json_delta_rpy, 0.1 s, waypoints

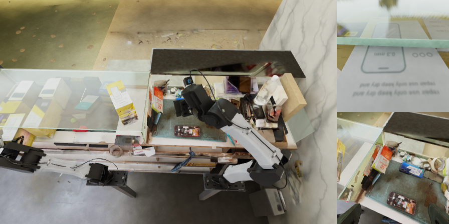R 260 -87 353, 73 26 -63, 35 -94 1, 91. L 170 837 100, 92 10 -39, 10 -99 -3, 80. Camera -178 -28 940, 54 2 -84, 3 -100 -1

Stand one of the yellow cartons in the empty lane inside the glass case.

{"right": {"position": {"x": -0.5, "y": 0.3, "z": 0.9}, "rotation": {"roll": 0.6, "pitch": -0.2, "yaw": -0.1}, "grip": 1.00}, "left": {"position": {"x": 24.4, "y": -9.6, "z": -13.1}, "rotation": {"roll": -3.3, "pitch": -2.6, "yaw": -2.4}, "grip": 0.42}}
